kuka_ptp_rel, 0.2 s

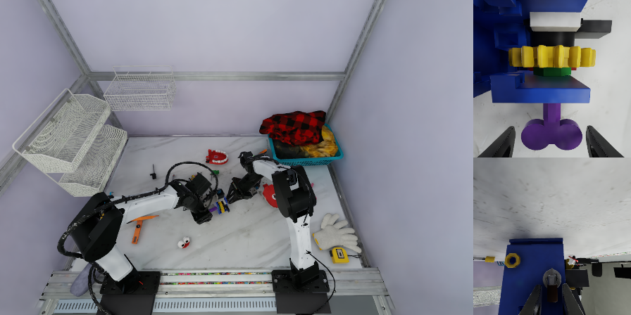R joints 22 123 86 -58 -47 83, 304 -47 63, -34 65 -68, -89 -45 1, 20. L joints -42 98 61 -38 5 19, 251 56 54, 13 -24 -96, -88 -47 0, 68. Camera -105 -70 883, 62 -1 -79, -1 -100 1

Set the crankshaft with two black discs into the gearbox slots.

R: PTP_REL {A1 -1.62, A2 -0.90, A3 2.43, A4 -4.76, A5 1.07, A6 -3.48}
R: GRIP(19.4)
L: PTP_REL {A1 1.18, A2 -1.30, A3 2.44, A4 -4.29, A5 0.31, A6 0.70}
L: GRIP(69.5)
